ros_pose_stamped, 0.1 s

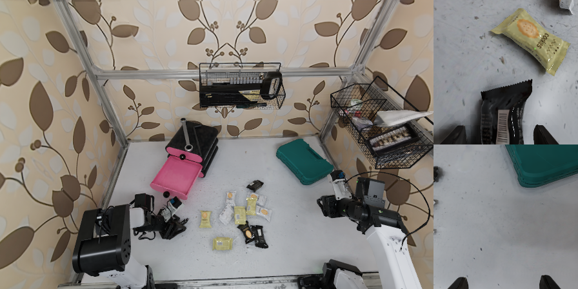R 235 -339 180, 64 5 -76, 8 -100 0, 55. L 240 218 21, 23 -68 -69, -82 -52 24, 53. Camera -127 76 870, 69 -2 -72, -4 -100 0
right_pose: {position: {x: 0.2347, y: -0.3391, z: 0.1803}, orientation: {x: -0.938, y: -0.038, z: -0.343, w: 0.014}}
right_gripper: {position: 0.0548}
left_pose: {position: {x: 0.2401, y: 0.2178, z: 0.0211}, orientation: {x: 0.828, y: -0.399, z: 0.277, w: 0.280}}
left_gripper: {position: 0.0531}

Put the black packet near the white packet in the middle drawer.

right_pose: {position: {x: 0.2348, y: -0.3389, z: 0.1805}, orientation: {x: -0.938, y: -0.039, z: -0.344, w: 0.015}}
right_gripper: {position: 0.0554}
left_pose: {position: {x: 0.2413, y: 0.2177, z: 0.0210}, orientation: {x: 0.830, y: -0.396, z: 0.278, w: 0.279}}
left_gripper: {position: 0.0476}
